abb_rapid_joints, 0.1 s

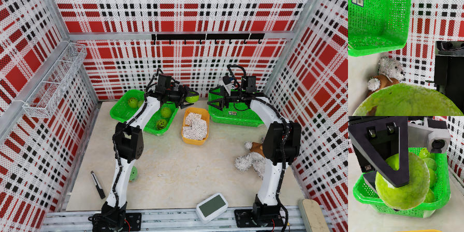R joints 2 118 103 -23 -71 -31, 494 -135 268, 24 95 -20, 96 -26 -8, 92. L joints -22 133 128 -25 53 -64, 507 -50 247, 17 -94 -31, 5 -30 95, 60. Camera -157 71 883, 65 -2 -76, -3 -100 0
T_ROB_R: MoveAbsJ [1.6,118.0,103.5,-23.1,-70.8,-31.2], vmax, fine, tool0;
T_ROB_R: g_MoveTo 91.7;
T_ROB_L: MoveAbsJ [-22.4,133.4,128.1,-24.8,53.3,-63.9], vmax, fine, tool0;
T_ROB_L: g_MoveTo 60.2;

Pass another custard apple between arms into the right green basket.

T_ROB_R: MoveAbsJ [1.3,116.4,102.4,-23.7,-71.7,-31.4], vmax, fine, tool0;
T_ROB_R: g_MoveTo 92.8;
T_ROB_L: MoveAbsJ [-22.0,131.9,126.8,-23.6,55.0,-63.9], vmax, fine, tool0;
T_ROB_L: g_MoveTo 19.7;
